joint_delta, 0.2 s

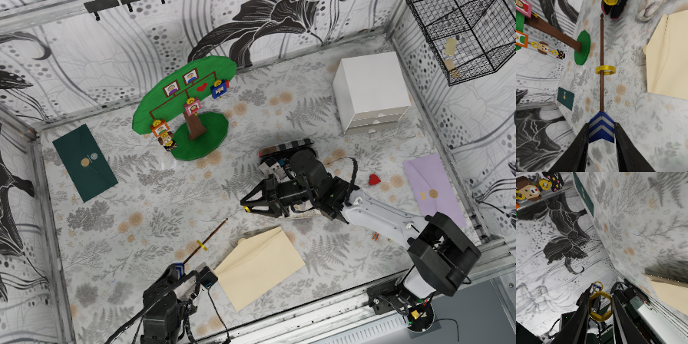R joints 31 99 57 12 -49 92, 312 29 163, 10 94 -34, -46 -26 -85, 31. L joints -24 38 43 -51 -4 50, 205 232 191, 67 -19 -71, -72 -38 -58, 31. Camera 116 69 1112, 27 -9 -96, -31 -95 0

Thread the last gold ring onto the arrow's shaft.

R519487504531503523469 L500500500500500500469
